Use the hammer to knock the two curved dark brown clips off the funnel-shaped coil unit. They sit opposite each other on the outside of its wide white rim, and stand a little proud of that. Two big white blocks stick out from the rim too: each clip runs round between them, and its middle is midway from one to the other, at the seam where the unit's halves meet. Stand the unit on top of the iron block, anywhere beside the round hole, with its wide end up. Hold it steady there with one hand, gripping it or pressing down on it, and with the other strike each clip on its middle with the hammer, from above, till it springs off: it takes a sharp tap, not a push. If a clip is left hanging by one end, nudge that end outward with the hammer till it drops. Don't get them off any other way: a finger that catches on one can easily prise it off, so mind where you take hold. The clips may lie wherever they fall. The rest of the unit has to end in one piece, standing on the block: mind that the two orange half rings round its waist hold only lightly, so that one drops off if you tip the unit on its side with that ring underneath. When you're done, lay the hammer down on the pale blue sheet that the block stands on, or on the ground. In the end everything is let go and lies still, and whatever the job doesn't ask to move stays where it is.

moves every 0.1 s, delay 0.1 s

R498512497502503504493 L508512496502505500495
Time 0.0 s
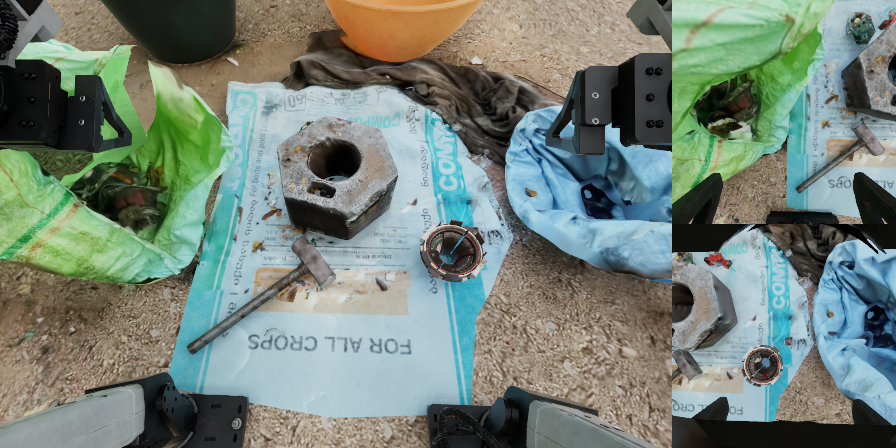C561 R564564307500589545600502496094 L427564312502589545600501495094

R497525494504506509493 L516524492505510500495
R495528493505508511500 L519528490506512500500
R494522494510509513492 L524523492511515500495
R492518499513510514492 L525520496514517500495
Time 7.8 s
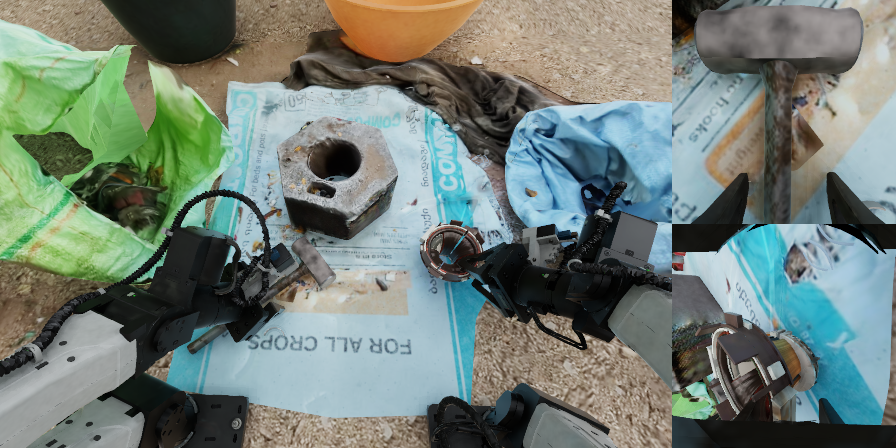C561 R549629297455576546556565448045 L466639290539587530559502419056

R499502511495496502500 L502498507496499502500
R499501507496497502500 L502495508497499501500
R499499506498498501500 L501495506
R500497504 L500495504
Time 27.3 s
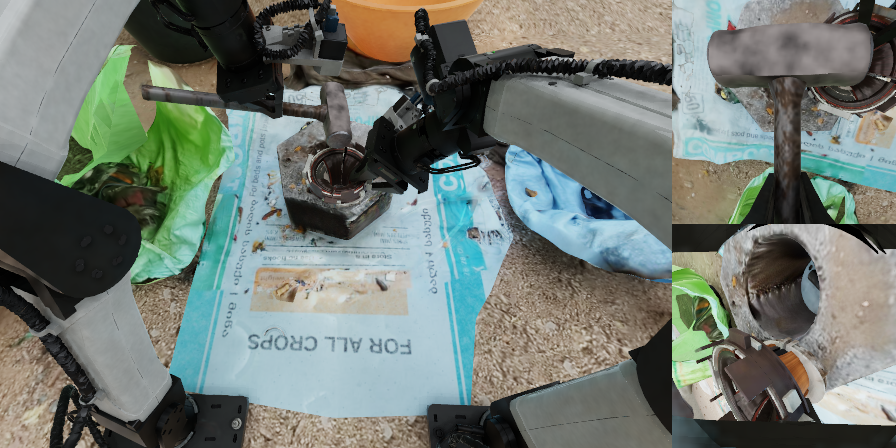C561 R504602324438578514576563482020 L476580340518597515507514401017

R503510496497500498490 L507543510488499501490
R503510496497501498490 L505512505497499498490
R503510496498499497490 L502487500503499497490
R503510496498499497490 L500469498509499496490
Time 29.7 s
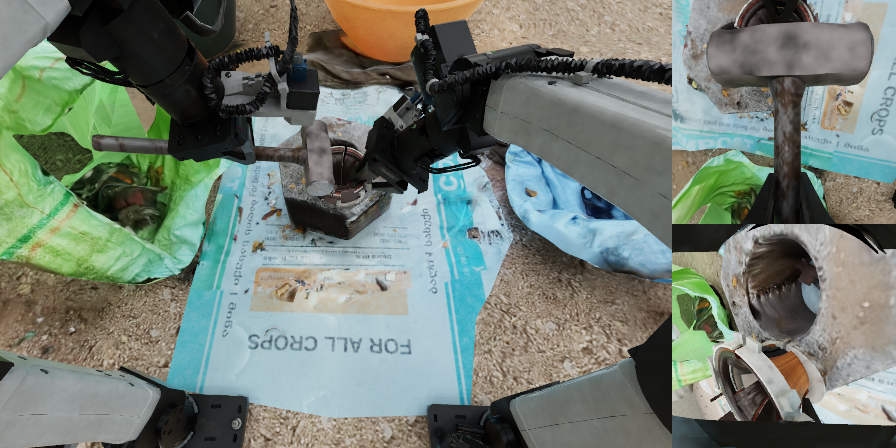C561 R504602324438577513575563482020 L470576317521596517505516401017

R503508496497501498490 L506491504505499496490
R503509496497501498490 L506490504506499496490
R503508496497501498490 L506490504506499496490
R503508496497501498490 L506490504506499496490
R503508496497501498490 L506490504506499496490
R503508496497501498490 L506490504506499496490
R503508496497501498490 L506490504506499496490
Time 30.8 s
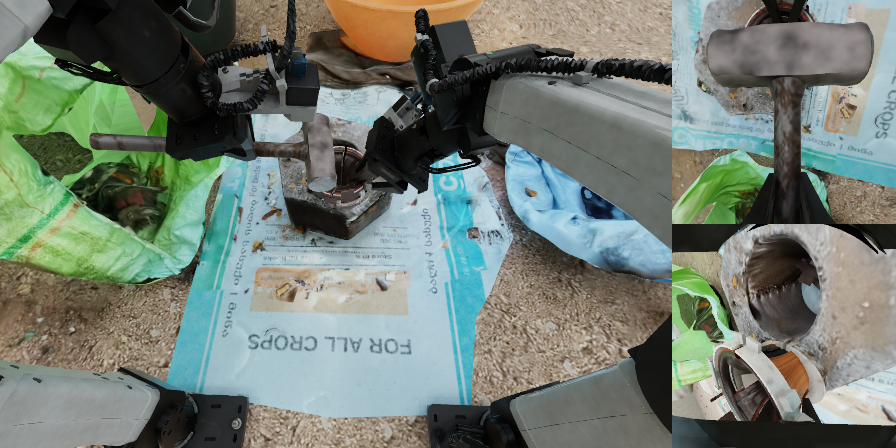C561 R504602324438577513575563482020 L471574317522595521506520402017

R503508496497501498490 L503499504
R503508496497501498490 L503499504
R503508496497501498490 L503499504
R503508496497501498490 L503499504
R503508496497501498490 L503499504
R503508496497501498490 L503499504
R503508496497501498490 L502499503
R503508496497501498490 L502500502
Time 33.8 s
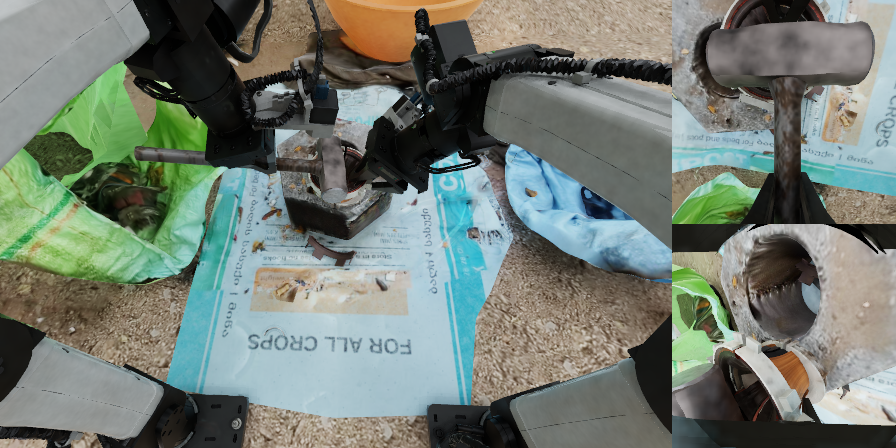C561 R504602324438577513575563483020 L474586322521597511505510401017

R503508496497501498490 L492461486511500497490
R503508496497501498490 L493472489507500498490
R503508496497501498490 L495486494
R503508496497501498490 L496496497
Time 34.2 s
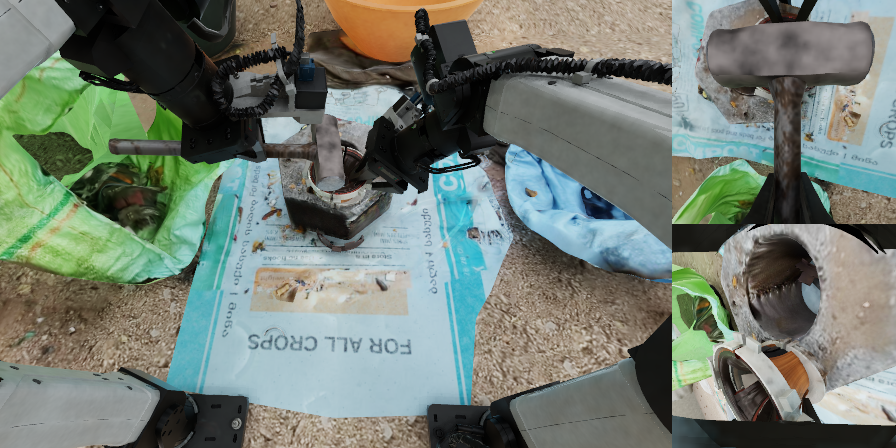C561 R504602324438577513575563483020 L473577319525594522506521402017

R503508496497501498490 L497497498
R503508496497501498490 L497497498
R503508496497501498490 L497497498
R503508496497501498490 L497497498
R503508496497501498490 L497497497
R503508496497501498490 L497497498
R503508496497501498490 L497498499
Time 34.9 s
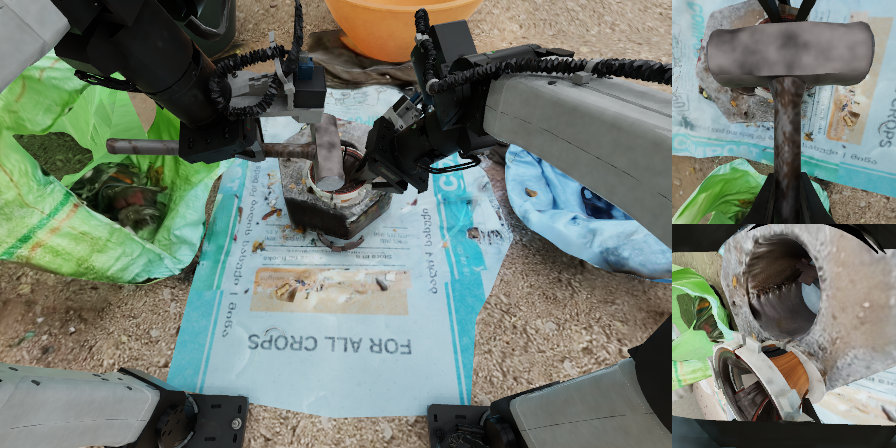C561 R504602324438577513575563483020 L473576318525594522506521402017

R503508496497501498490 L497499499
R503508496497501498490 L497500499
R503508496497501498490 L498500499
R503508496497501498490
R503508496497501498490 L498500500
R503508496497501498490 L498500500
R503508496497501498490 L498500500
R503508496497501498490 L498500500
R503508496497501498490 L498500500
R503508496497501498490 L498500500
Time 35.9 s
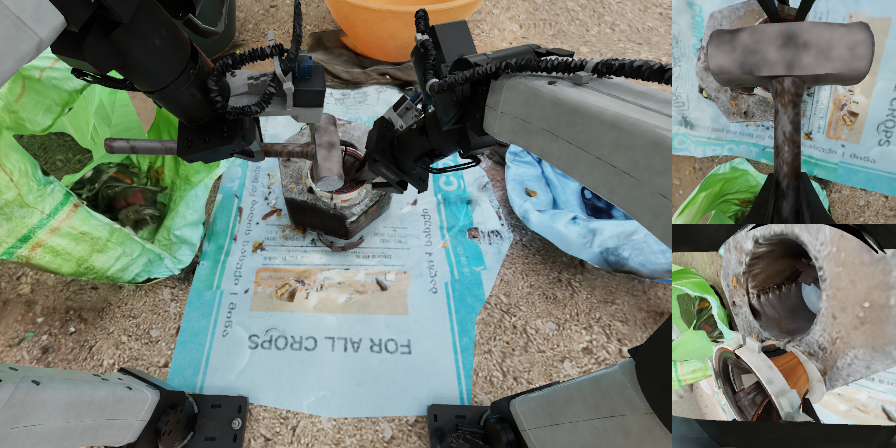C561 R504602324438577513575563483020 L473576318525594522506521402017

R503508496497501498490
R503508496497501498490 L499502500
R503508496497501498490 L499503500
R503508496497501498490 L499503501
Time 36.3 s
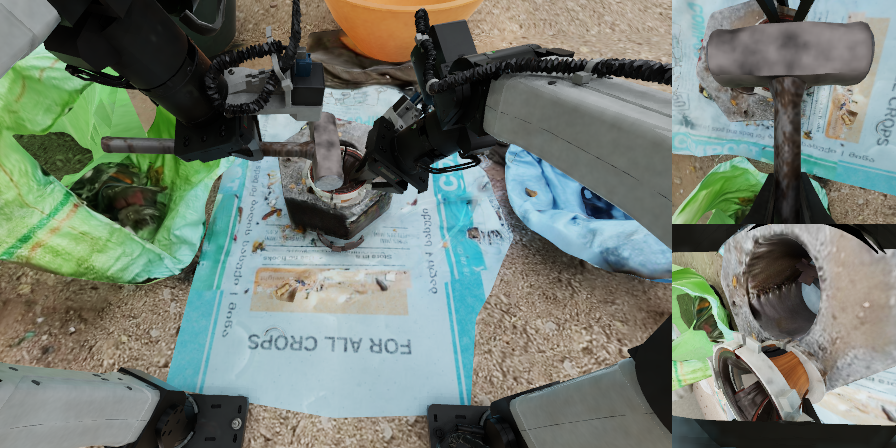C561 R504602324438577513575563483020 L473575318525594522506521402017

R503508496497501498490 L499503501
R503508496497501498490 L500503502
R503508496497501498490 L492506489498495501490
R503508496497501498490 L484510477497490500490
R503508496497501498490 L478513467496486499490
R502505498498501498506 L474514458496483498490
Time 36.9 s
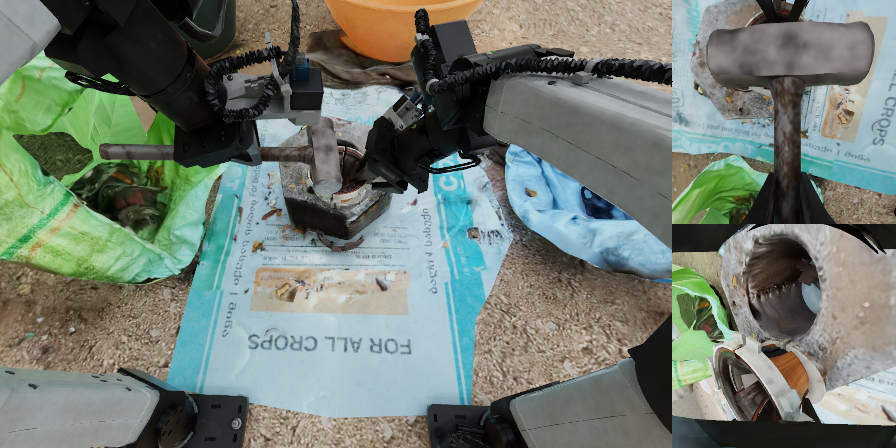C561 R504602324438577513575563483020 L471577315524595520509518402017

R501503499499500499500 L473511458497482497490
R500500500500500500500 L475511461497481497490
R500499501501500501515 L478520464496482496490
R499498501502500501515 L480530466494483496490
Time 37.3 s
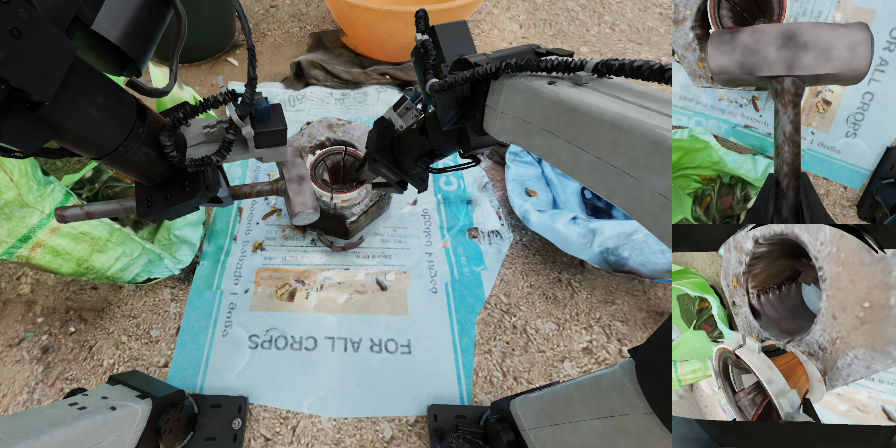C561 R504602324438577513575563483025 L462579301523595522527515405017

R499496501502499502510 L482536467493484495490
R499491501503500502518 L489540476495486494490
R498489501503500502518 L496543484497489492490
R498488502502500502509 L501544490498491490490
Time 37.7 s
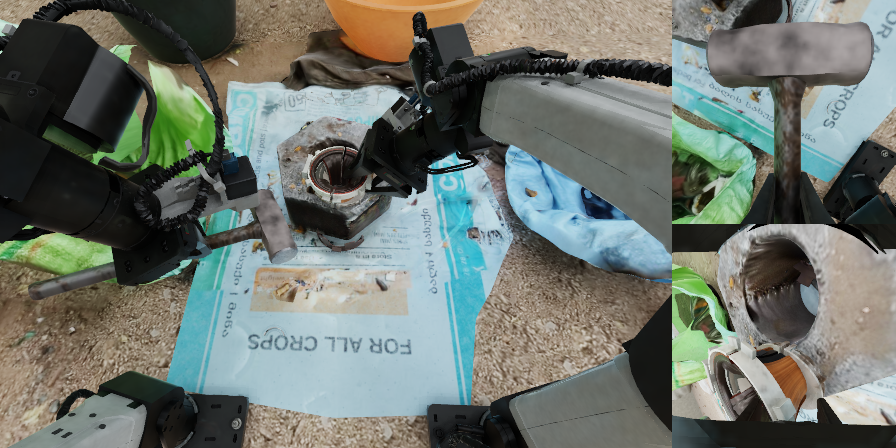C561 R504603324438578513576563483051 L455590289521596518541508409017

R498488502502500502500 L505546496499493490490
R498488502503500502500 L507547499500494489490
R498486502503500503500 L509547501501495489490
R502480501505501503500 L510547500501496488490
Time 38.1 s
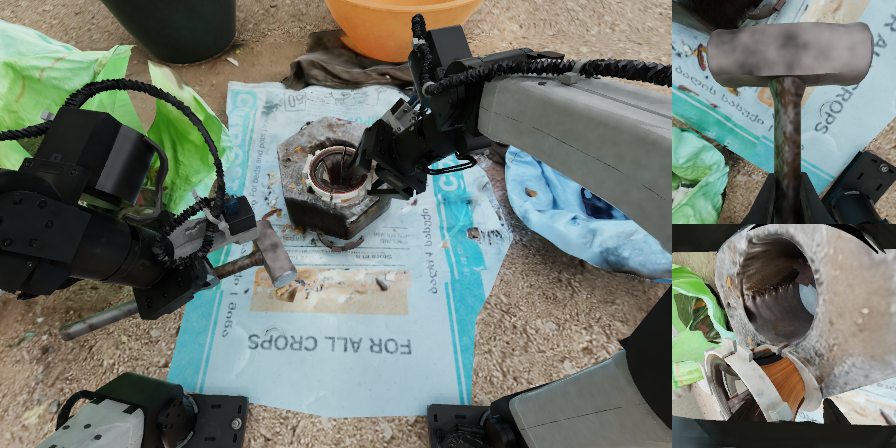C561 R504604324438578512576563483052 L454603286525596516547503412017

R506475500506502503500 L510547500501496489490
R509470499508503504500 L510546500501496488490
R513463498510505504500 L510546500501497488490
R518456496512506504500 L510547499501497488490
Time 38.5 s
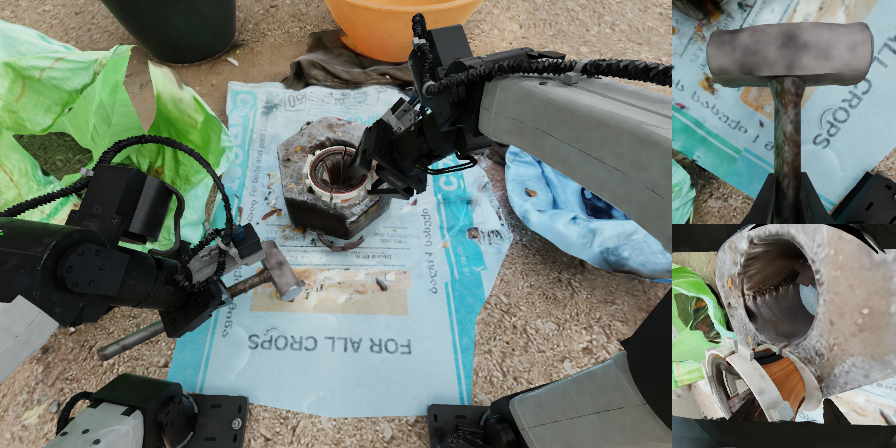C561 R504603324438577513576563483052 L454617284529595515552498414017

R517458495512506504500 L511538500502498489490
R521457493513507504500 L511534500503499489490
R525455492513508504500 L512532501503499488490
R523459493512508504500 L511527502503500489490
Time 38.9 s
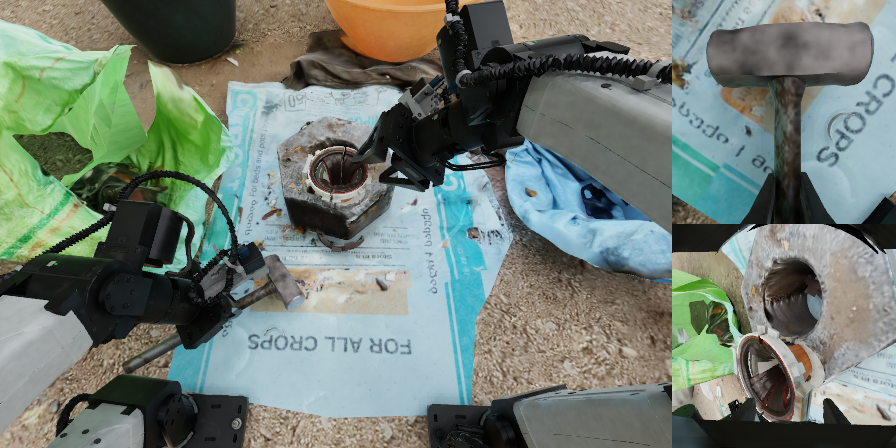C561 R509594324437574523574566486052 L454629283533593516555495416017

R525454493514508504500 L511525500502501490490
R525454490514508503500 L511523499501501491490
R527454489515509503500 L511523498502502491490
R519463489512506503500 L509528494500502491490
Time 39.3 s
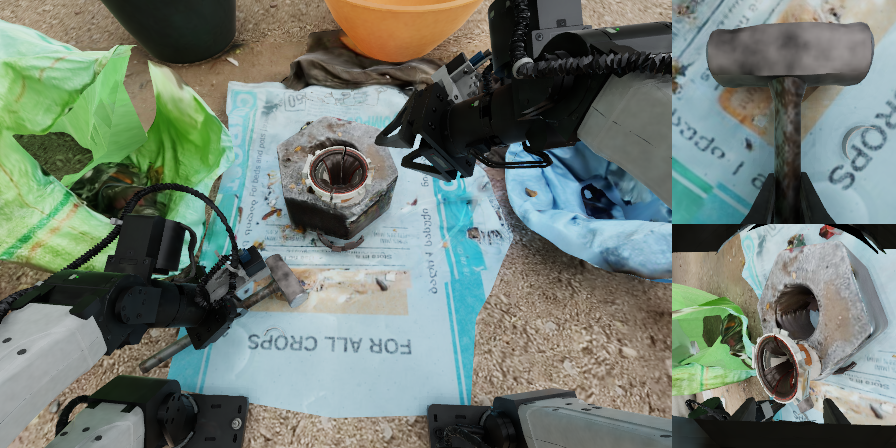C561 R517582324439569539571570488052 L455635285537591521556496417017

R510475490507504502500 L508533491499502492490
R504485492504502502500 L506529488497502494490
R503489493503501502500 L504525484496502496490
R503489493503501502500 L502522480494501498534
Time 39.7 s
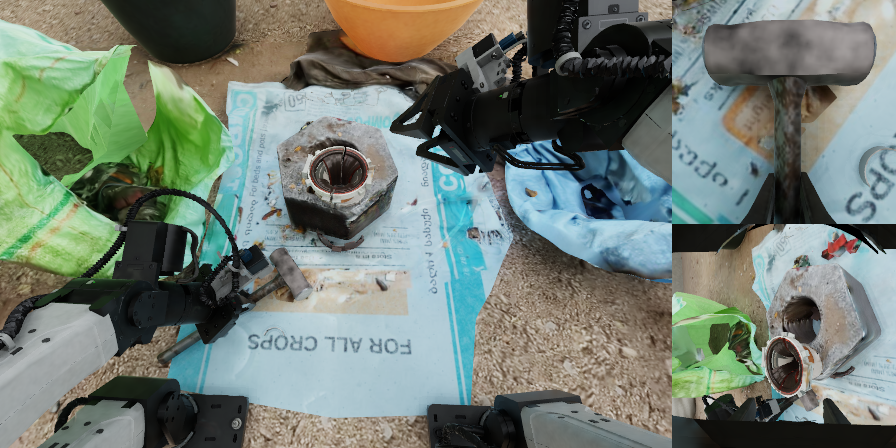C561 R519579323439567543570570490052 L457637288542587525555498416017

R503489493503501502500 L501521479493500498534
R503489493503501502500 L500522477492500499527
R503489493503501502500 L496526470488500502500
R502489493503501502500 L495529466486499503500
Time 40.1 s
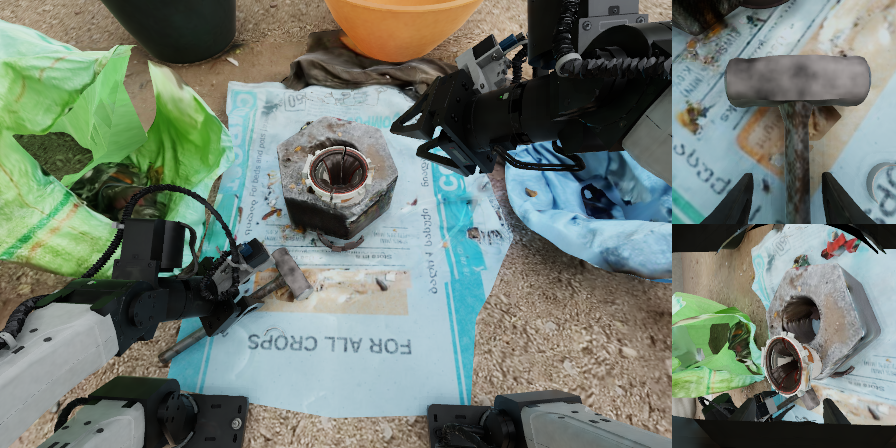C561 R519579323439567543570570490052 L459635292546583531554501416049

R501489495503501502500 L494530465485499503500
R500493497 L493530464485499504500
R500498499 L492516467486498504500
L491502471488498505500
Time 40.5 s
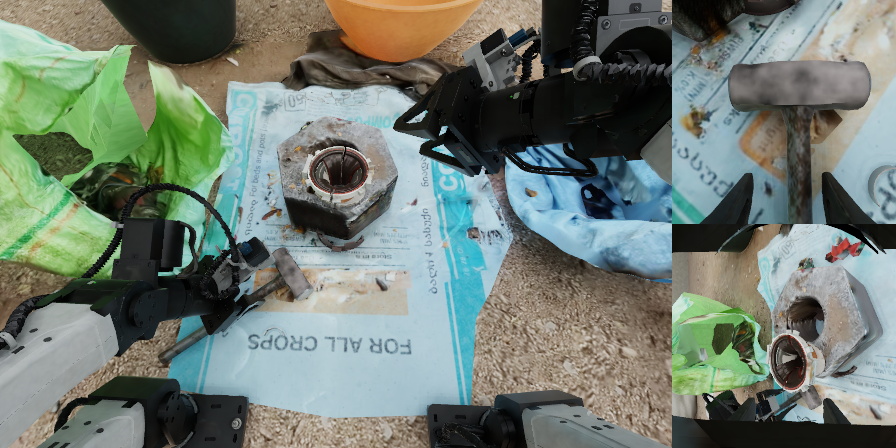C561 R520576322439565545570571492052 L459635292547583531553502415049

L491500472488498505500
L491497473487497505500
L490504468483497506500
R501498500 L489506467482496506500
